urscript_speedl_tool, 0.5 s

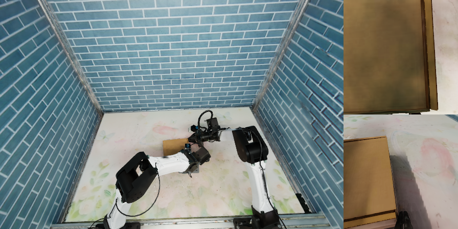R 74 834 575, -91 41 7, 8 0 100, 0. L 59 833 400, -2 91 41, 100 0 5, 20. Camera 857, -2 72 69, 100 3 0

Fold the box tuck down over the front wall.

speedl(in_tool([-0.011, -0.004, -0.016, 0.01, 0.01, 0.01]), a=5) # right
rq_move(255) # right
speedl(in_tool([0.002, 0.018, 0.001, 0.00, 0.00, 0.00]), a=5) # left
rq_move(201) # left
